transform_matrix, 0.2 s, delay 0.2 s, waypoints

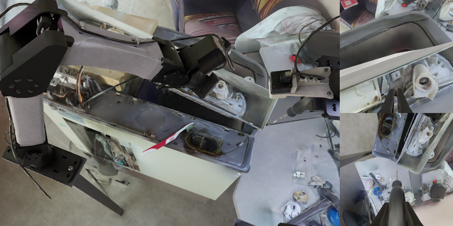R 247 -234 263, 13 19 -97, 93 31 18, 23. L 353 -20 82, 57 -22 -79, -43 -90 -6, 7. Camera -76 -77 705, 42 16 -89, 36 -93 0
right matrix: -0.335 0.934 0.126 0.247 0.932 0.309 0.189 -0.234 0.137 0.181 -0.974 0.263; gripper: 0.023
left matrix: 0.699 -0.427 0.573 0.353 -0.372 -0.902 -0.219 -0.020 0.610 -0.060 -0.790 0.082; gripper: 0.007

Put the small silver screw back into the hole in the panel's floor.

right matrix: -0.335 0.934 0.127 0.247 0.932 0.309 0.189 -0.234 0.137 0.181 -0.974 0.264; gripper: 0.000
left matrix: 0.619 -0.603 0.502 0.318 -0.511 -0.795 -0.325 -0.003 0.596 -0.056 -0.801 0.124; gripper: 0.003
